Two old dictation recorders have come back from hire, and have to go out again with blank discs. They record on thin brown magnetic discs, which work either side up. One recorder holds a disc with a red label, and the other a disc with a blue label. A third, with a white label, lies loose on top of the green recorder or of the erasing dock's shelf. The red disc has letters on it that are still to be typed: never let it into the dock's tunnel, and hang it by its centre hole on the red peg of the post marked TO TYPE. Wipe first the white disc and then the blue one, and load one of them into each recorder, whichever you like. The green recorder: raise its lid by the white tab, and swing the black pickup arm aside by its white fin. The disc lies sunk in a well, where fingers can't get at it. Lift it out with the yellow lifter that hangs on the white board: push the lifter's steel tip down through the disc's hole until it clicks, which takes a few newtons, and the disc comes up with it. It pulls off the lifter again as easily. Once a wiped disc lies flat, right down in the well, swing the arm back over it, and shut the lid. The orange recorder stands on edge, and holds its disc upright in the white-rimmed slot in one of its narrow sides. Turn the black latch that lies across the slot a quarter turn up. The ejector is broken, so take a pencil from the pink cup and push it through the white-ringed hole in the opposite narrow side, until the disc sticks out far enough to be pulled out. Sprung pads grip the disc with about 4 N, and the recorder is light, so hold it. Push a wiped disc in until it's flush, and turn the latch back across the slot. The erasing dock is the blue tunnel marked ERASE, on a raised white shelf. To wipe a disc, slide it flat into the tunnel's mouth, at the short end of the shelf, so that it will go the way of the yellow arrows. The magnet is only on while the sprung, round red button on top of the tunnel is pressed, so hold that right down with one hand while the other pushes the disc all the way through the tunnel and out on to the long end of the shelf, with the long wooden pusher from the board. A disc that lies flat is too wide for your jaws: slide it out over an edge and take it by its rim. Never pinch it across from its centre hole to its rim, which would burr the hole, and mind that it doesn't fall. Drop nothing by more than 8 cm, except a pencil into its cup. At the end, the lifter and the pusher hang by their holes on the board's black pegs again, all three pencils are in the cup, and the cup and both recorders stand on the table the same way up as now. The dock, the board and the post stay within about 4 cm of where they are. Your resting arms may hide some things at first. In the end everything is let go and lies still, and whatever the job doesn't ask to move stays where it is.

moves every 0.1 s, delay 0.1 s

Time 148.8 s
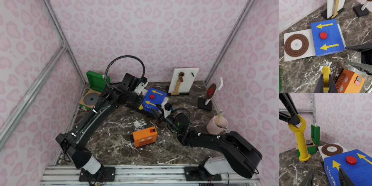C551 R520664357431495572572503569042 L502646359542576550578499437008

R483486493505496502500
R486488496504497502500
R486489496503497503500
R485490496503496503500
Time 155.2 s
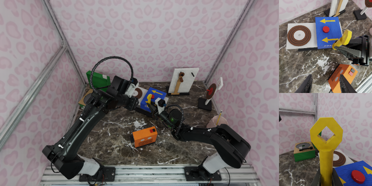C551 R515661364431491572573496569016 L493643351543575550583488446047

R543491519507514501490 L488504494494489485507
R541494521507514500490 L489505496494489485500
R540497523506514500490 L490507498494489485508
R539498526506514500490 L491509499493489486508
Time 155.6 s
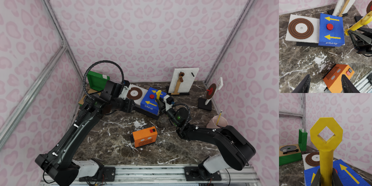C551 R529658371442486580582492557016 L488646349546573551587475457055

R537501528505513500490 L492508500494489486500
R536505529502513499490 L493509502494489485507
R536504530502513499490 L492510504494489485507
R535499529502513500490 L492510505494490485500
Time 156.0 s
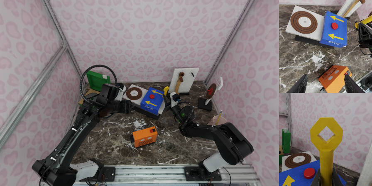C551 R541659379454484587589490545016 L484650349547571552588463470066

R534500530501512501490 L494510507494490485508
R535503530500512501490 L496511508493491485508
R535506530499512502490 L497511509493491485500
R536510528497511502490 L498512512493491484508
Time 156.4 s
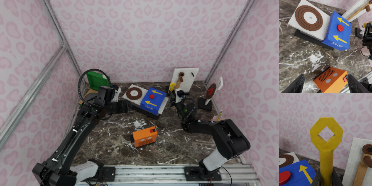C551 R554661390467483593594489531016 L481655352550569553585450485075

R537511526496510502490 L500513515493491484508
R537511525495509503490 L501513516493492484500
R538513523494508504490 L504515520493492485508
R537517522492507504490 L505518522492492485508
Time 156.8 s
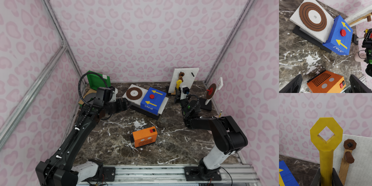C551 R567662397478485596597491520016 L480660356553566553579439497085

R537520520491506504490 L506520523492492485500
R537520518492505504490 L506521526492492484500
R537521516492504504490 L506521529493492484500
R537521514492503504490 L506521531494492484500
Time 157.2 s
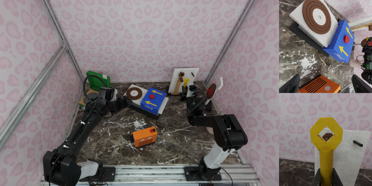C551 R579666401487489599599494512016 L481666362556564552572431508089

R536520515493503503490 L505522533494492483500
R534519515494503503490 L505522536495493483500
R531519515494502503490 L504522537496493483500
R521517517495501503490 L504521538497495483500
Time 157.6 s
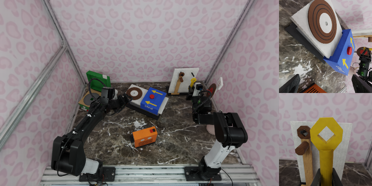C551 R593670405495493600600496505016 L482675373560560553561423519089

R511514520496500503490 L503519538498496483500
R504512521497499503490 L503516537499496483500
R501511516497498502490 L503508527500498487500
R500510511497498502490 L503501524502499488500
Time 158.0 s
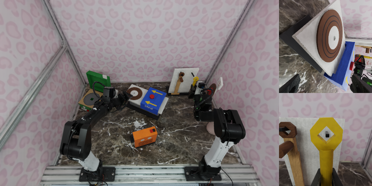C551 R598672411497494600600497503016 L483685385564554554548416527089

R501510509497499502490 L502497522502499489500
R502509509497499502490 L501498523502499490500
R502509508497499502490 L501498522502499491500
R502510507497500502490 L501495519502500492500
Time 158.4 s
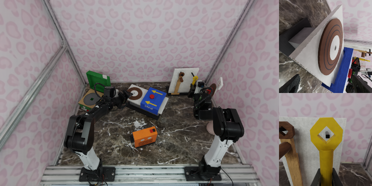C551 R598672413496494600600497503016 L483687389567550555541413528089

R502510507497500502490 L501494517502500493500
R502510507497500502490 L500494515502500494500
R502509507497499502490 L500496514502500495500
R502509506497499502490 L499498513501500495500
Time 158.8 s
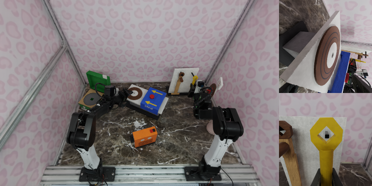C551 R598672414496494600600498503016 L484686394569545557537411527089

R502509506497500502490 L499499513501500495500
R502510505496500502490 L498498510501501496500
R501510505497500502490 L498497507501501496500
R501510504497499502490 L499496505501501497500
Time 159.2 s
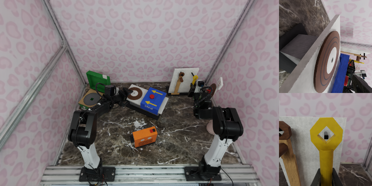C551 R598672414497494600600498503016 L484687396570544557535410527089

R501509504497499502490 L499496504
R501507503497500502490 L499497504
R501504502 L499497504
R500502501 L499498503
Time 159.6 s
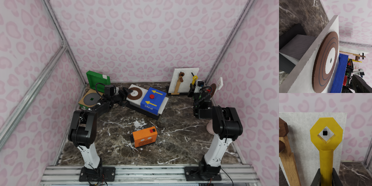C551 R598674415497496600600499503016 L484686396570543557534410526089

hold
hold
hold
hold
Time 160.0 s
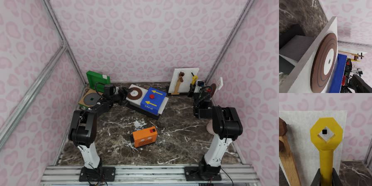C551 R598675415497497600600500503016 L484686397571542557533409526089

hold
R498499502 L499515502
R496499504 L499530504
R496499505501501500490 L499536503500500501500
R496500506 L499538499
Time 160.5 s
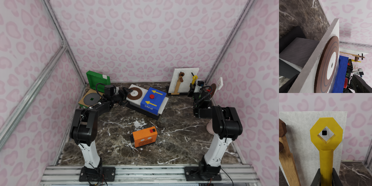C551 R598674416497497600600500503016 L484692399571541557532409526089

R497500506 L499529496
R496498506501502500490 L499523497
R496498504 L499515497
R496499502 L499511496
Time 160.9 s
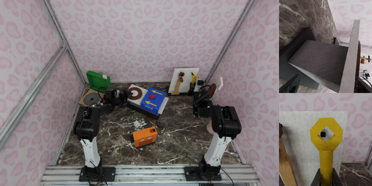C551 R599674418497496600600500503016 L484698399571541557532409525089

R496500500 L499510494
R497500500 L499510493
R497501502 L493511488
R497501503 L488510484
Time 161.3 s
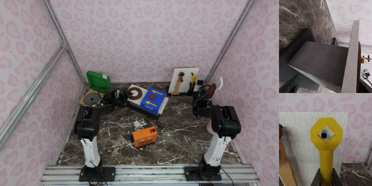C551 R598674418498496600600500502016 L483698399572539558532408523090

R498500504 L483510480497500502500
R499500505 L480510478495499503500
R498500505 L479510477495499503500
R498500505 L479510477495499503500
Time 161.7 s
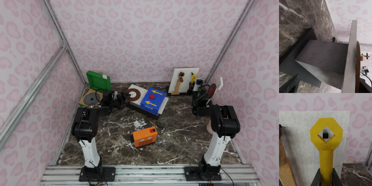C551 R598675419498496600600500502016 L478698396572538558531408521090

R498500505 L480509477495500503500
R499501506 L480510477494500503500
R499501506 L487509481494500502500
R499502506 L493509484494500502500
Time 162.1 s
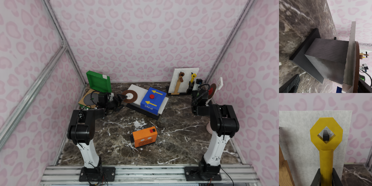C551 R598675421498496600600500502016 L472698392571538559532408522090

R499501504 L498499487495500502500
R498501502 L500490488495500501500
R498501501 L500482489499500497500
R498500501 L500475492505500492500
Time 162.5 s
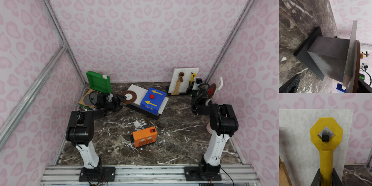C551 R598675422498496600600500502016 L472697390571540558532408524090

L500471494510501487500
L501468496513501484500
L502469499512501487500
L503469500512501488500
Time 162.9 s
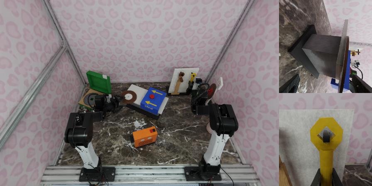C551 R597675422498496600600500502016 L471693388575527561520404518090

L503473501511501489500
L502478499509501489500
L502485499507501492500
L501486499506501492500
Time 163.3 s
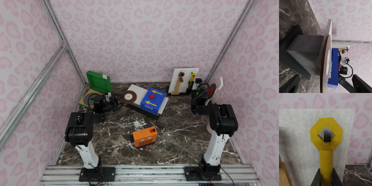C551 R597675422498496600600500502016 L472687389577515562512401509090

L501485499507501492500
L501485499507501491500
L500486498507500492500
L500487498505500494500
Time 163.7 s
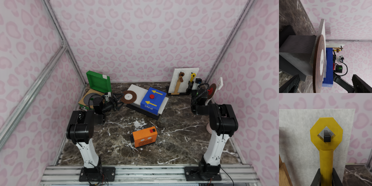C551 R597675422498496600600500502016 L472684389578505562504400503090

L500489498504500496500
L500492499502500498500
L500496499
hold
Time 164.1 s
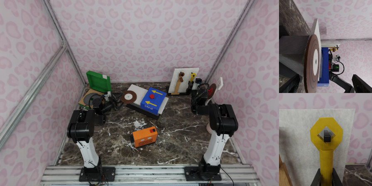C551 R597675422498496600600500502016 L472682389578501562501400499090

hold
R501501502501500500490 L499506499500500499460
R503503504 L498512499500500499460
R503503506502499499490 L498518499500500500460
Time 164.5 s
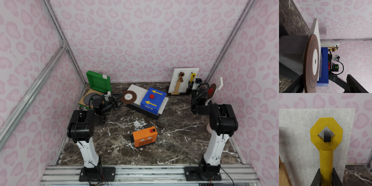C551 R597676423498496600600500502016 L472682389578500562501400499061

R502502507 L498520499499500500478
R502499504502498499490 L499511499501500500488
R502498501 L500504500
R502498499
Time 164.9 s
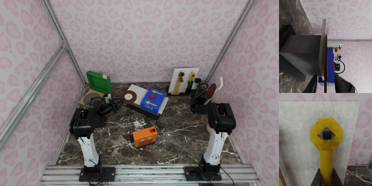C551 R597677425498496600600500502016 L471688388578501562500400501030

hold
R500498499501499500520
R501498499501499500520
R501498499501499500516
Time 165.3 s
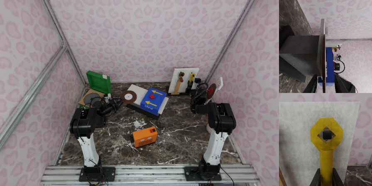C551 R597677425498496600600500502035 L471688388578500562500400499030

R501498499
R502499499
R502499499
L500500500499500500470
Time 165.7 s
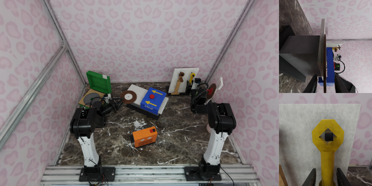C551 R597676425497495600600500503035 L471688388578500562500400499030

L500500500499500500470
L500500500499500500489
hold
hold
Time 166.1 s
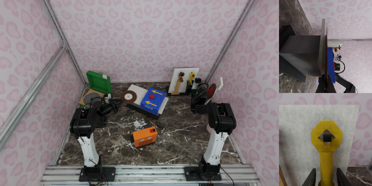C551 R597676425497495600600500503035 L471688388578500562500400500004

hold
R501502485
R502502470
R502500464
R506486461499501500500 L494488496500499500497
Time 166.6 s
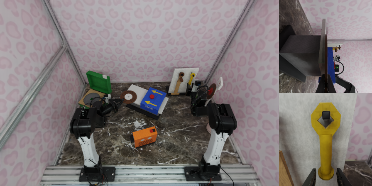C551 R598682420498499600600500502035 L471688388578500562500400500004

R508475461498503501500 L488477492
R507477468497503502500 L487476491501498501497
R508485474492504503500 L478475490503494501497
R510499477486504504500 L470480488504490501497
